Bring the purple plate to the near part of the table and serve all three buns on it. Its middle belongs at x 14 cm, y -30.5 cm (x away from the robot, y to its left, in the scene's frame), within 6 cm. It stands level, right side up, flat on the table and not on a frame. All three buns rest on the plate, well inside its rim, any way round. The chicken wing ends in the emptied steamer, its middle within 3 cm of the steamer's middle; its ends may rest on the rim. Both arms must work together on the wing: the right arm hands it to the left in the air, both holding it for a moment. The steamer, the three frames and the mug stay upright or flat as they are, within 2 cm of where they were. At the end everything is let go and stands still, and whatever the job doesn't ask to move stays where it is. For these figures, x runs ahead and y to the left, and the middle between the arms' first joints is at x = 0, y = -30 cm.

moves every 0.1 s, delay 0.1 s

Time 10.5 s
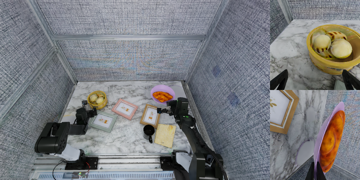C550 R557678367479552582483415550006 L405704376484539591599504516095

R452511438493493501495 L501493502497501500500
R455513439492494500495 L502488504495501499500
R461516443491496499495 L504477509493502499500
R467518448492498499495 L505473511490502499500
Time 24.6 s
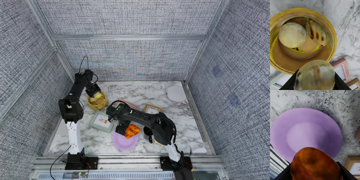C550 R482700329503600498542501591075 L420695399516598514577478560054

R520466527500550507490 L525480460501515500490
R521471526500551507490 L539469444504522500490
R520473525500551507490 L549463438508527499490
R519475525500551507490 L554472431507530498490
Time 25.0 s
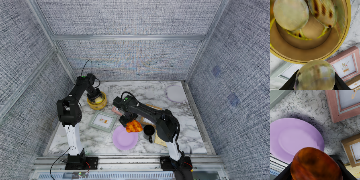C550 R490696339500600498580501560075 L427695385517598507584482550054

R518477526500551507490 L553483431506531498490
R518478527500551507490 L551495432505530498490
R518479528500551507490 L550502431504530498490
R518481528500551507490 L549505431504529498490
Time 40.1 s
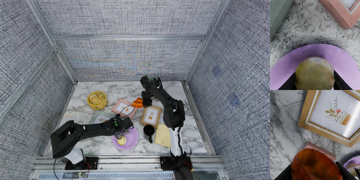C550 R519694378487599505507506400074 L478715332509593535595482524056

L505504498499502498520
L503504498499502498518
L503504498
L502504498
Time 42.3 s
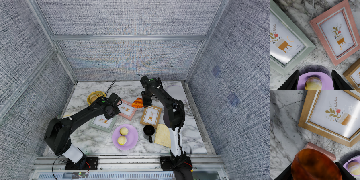C550 R519694378487599505507506400074 L458695358506595531582478553057

L449489559494479494500
L448490559494479493500
L448494559494478493500
L448497558494478492500
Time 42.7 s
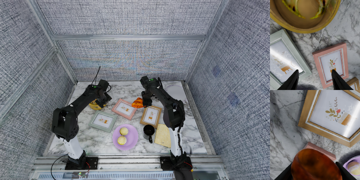C550 R519694378487599505507506400074 L440692381503596528564476573057

L451500554494478492500
L453503550494478492500
L463504536494481493500
L472504524494484494500
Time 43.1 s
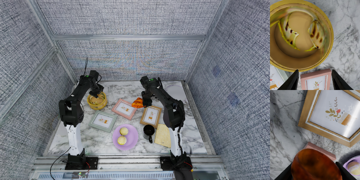C550 R519694378487599505507506400073 L423693403504596527543474586057

L485503508494489496500
L492500502495493497500
L496499496496495498500
L498499496497496498500
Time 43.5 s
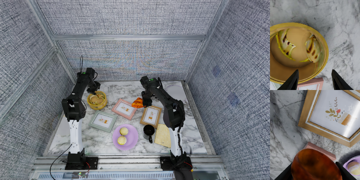C550 R519694378487599505507506400073 L417695409504597525533475591057

L499499496497497498500
L500499497498498499500
L500499498
L500499497
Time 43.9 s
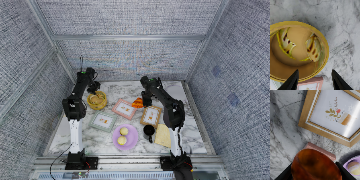C550 R519694378487599505507506400073 L417694409505597524532476592057

L499499498
hold
hold
hold
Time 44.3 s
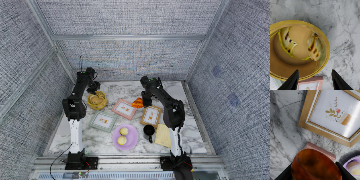C550 R519694378487599505507506400073 L417694408505597523531477592057

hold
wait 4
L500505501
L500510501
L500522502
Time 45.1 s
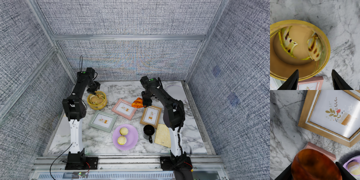C550 R519694378487599505507506400073 L417694408505597522531477592057

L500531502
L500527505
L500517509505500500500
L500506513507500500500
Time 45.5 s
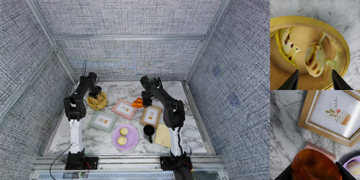C550 R519694378487599505507506400073 L417707406505599516531483594057

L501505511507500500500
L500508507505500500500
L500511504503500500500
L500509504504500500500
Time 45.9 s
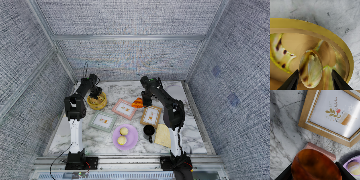C550 R519694378487599505507506400073 L417711408505598519531481593057

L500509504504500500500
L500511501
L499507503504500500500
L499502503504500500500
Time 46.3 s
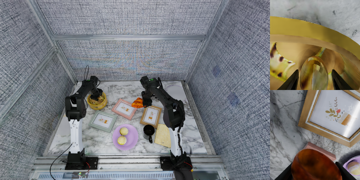C550 R519694378487599505507506400073 L417717408505598519531480593057

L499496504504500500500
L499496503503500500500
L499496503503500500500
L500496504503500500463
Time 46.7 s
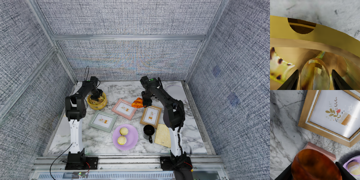C550 R519694378487599505507506400073 L417718408505598519531480593057

L499496503503500500463
L500496503503500500481
L500497501502500500488
L499495500502500500488
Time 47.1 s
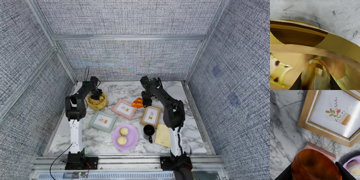C550 R519694378487599505507506400073 L417718409505598521531479593034

L500495500502500500488
L500495500
L499495500
L500495500
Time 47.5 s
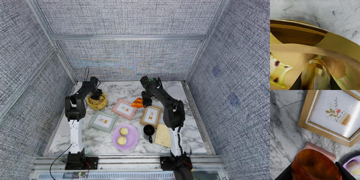C550 R519694378487599505507506400073 L417718409505597522531478592034

L500495500
L499486499
L499478498
L499462497
L499449497
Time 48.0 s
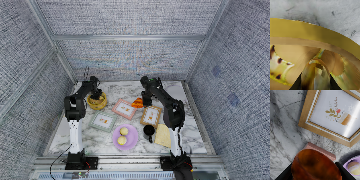C550 R519694378487599505507506400073 L417717408505597522531478593034

L499441497
L499441493
L499459489497500500490
L500477487495500500490
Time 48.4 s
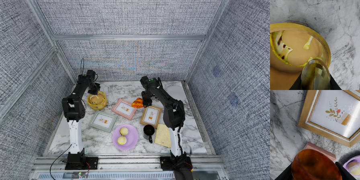C550 R519694378487599505507506400073 L417698411505596527530472591034

L500496486493500500490
L500502489494500500490
L500504494496500500490
L500504497497500500490
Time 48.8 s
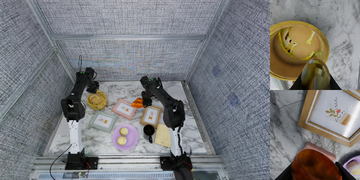C550 R519694378487599505507506400073 L417693408505597524530475592034

L500503498
L500503499
L500504500
L500506500
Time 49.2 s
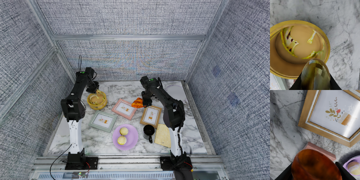C550 R519694378487599505507506400073 L417692407505597524530476592034

L500508500
L500508500
L500508500
L500506500
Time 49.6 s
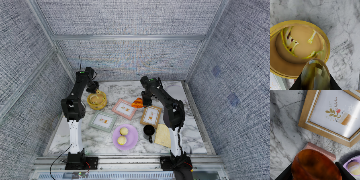C550 R519694378487599505507506400073 L417693407505597523530476592034

L500503500
hold
hold
L504499496500502500490
L508497492500505500490
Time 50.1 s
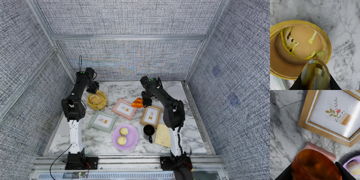C550 R519694378487599505507506400073 L417694407505597522530477593034

L519492479500512500490
L530479470502520500490
L545466457505529500490
L559458450509537499490
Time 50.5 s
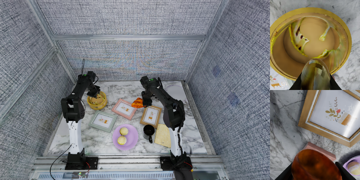C550 R519694378487599505507506400073 L420699398507599513539486591034

L565464443509542499490
L565475441508544498490
L562487442507544498490
L561495442506544498490
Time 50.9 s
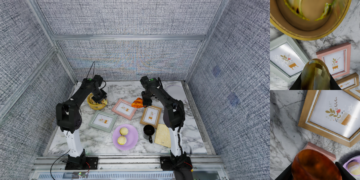C550 R519694378487599505507506400073 L439692378513599511571483568034

L561499442506544498490
L561500442507543497490
L561501441507543496490
L560502441506542495490
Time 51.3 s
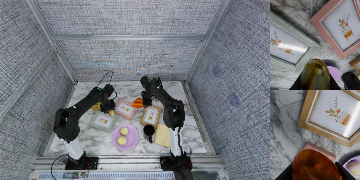C550 R519694378487599505507506400072 L458696357516599503594484531034

L560503441506541495490
L560504441505541495490
L558504441505540494490
L557503442504539493490
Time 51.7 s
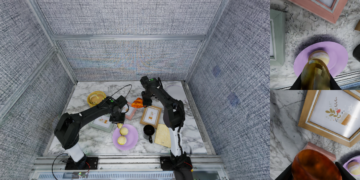C550 R519694378487599505507506400072 L476700336517598495598482488034

L547506452503532494490
L538510462502526495490
L524522477502517497490
L515532486501511498490
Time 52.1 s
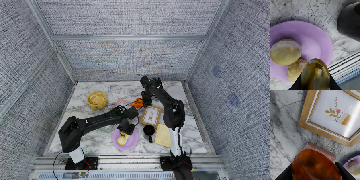C550 R519694378487599505507506400072 L490703320519598491588479457034

L508534494501507498490
L508531497502505497490
L509523499502504496490
L510516499502503495490
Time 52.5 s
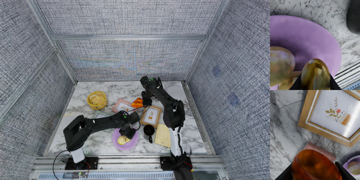C550 R519694378487599505507506400072 L491714318517598489586480453034

L510508499502503496490
L508503498502503496490
L506500497501503497522
L504500496501503498522
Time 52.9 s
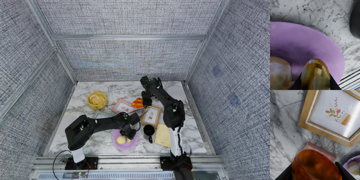C550 R519694378487599505507506400072 L492717319519598490586479453036

L503500495501503498515
L503500495500503498500
L503499495500503499500
L503497498
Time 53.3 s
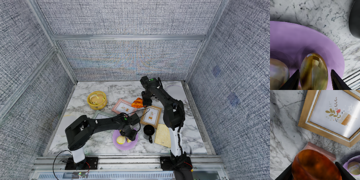C550 R519694378487599505507506400072 L492718318519598490585479452054

L502497499
L501497500
L501497501
L501497501
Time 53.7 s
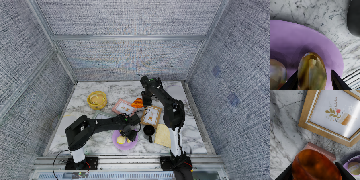C550 R519694378487599505507506400072 L493718318519598490584478450054

L501497501
L501498501
L501497501
L501497501
L501498501
L501498501
L501498501
L501498501
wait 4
L499491500
L499482500
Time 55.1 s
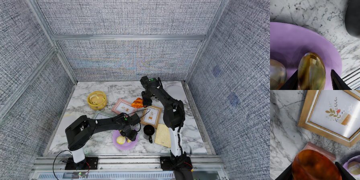C550 R519694378487599505507506400072 L493718318520598490584478450054

L499464501502501498500
L498451502503502497500
L496452509509508493516
L493461514514514490516
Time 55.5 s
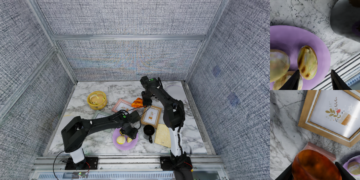C550 R519694378487599505507506400072 L495706319524597493582476448058

L490475521521520487509
L489485528526524484500
L493491534532525484500
L500489538538526484500
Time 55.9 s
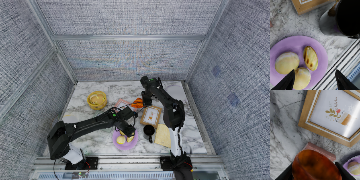C550 R519694378487599505507506400072 L491696323538592504567475430070

L506486541544525487500
L507483544548523488500
L507480547550521490500
L507478548551519491500
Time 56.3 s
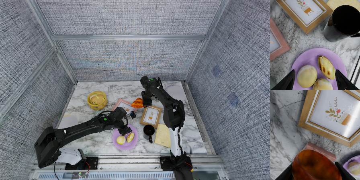C550 R519694378487599505507506400072 L489694331553581524545498411070

L507475549553517493500
L508473549554515493500
L507470548555514494500
L507466548556513494500
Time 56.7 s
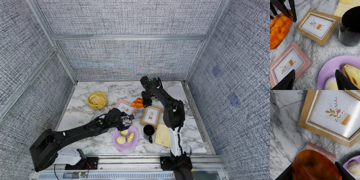C550 R519694378487599505507506400072 L489692343563563546528536411070

L507467544553511495500
L507471539550509496500
L506475529541507496500
L505475521534505496500
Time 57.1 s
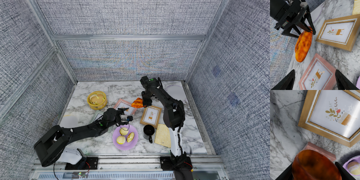C550 R519694378487599505507506400072 L490688355570538561520571433070

L504477514524503496500
L502482508517502496500
L500491505510501497500
L499497504506500498500
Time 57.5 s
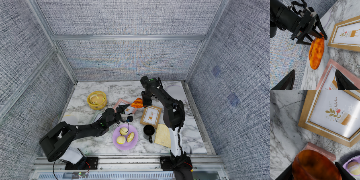C550 R519694378487599505507506400072 L491682359573522565519584449070

L498502503503500498500
L498504502
L498504502
hold
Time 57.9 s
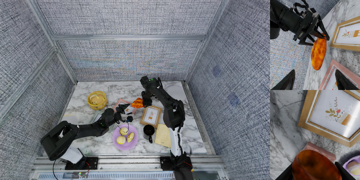C550 R519694378487599505507506400072 L491682359573520565520585452070

L500497501
L500497500
hold
L499502500
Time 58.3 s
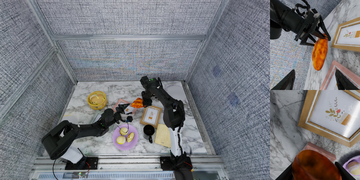C550 R519694378487599505507506400072 L491682360574518565521586453070

L499502500
L499502500
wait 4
L501502501501500503500
L502504503503500505500
L506507507509502511500
L509509511514503515500
L513507516520504519500
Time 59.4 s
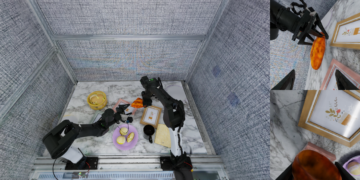C550 R519694378487599505507506400071 L491685360573520565515588455070

L515502519524505521500
L519498523523505517500
L522496524520504514500
L525496526515502508500
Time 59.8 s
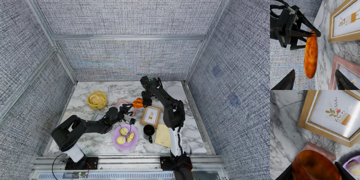C550 R519694378487599505507506400071 L496690365573524564495595470070

L527495526510501504500
L523494522507500501500
L518493517505499500500
L511492510504499500500
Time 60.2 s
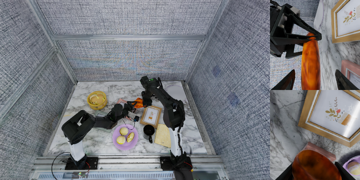C550 R519694378487599505507506400071 L502691372573523565490597477070

L508493506504500500500
L507493503503500500460
L506494502503500500460
L506494502503500500460
